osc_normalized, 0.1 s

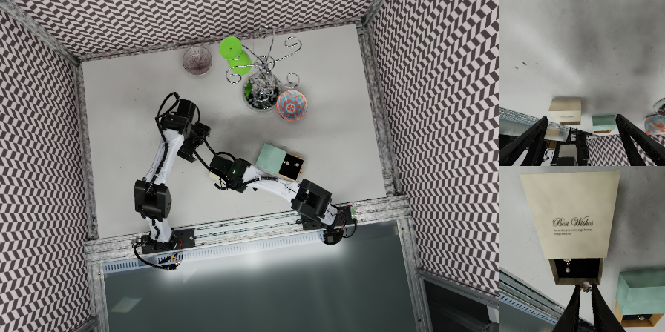R 189 -4 59, -2 -1 -100, 79 -61 0, 16. L 325 128 87, -19 -25 -95, 81 -59 -1, 94. Camera 82 -18 1495, 10 -1 -99, -14 -99 0

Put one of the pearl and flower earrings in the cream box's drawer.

[0.000, 0.002, -0.022, 0.000, 0.000, 0.000, 0.77, 0.000, 0.000, 0.000, 0.000, 0.000, 0.000, -1.00]
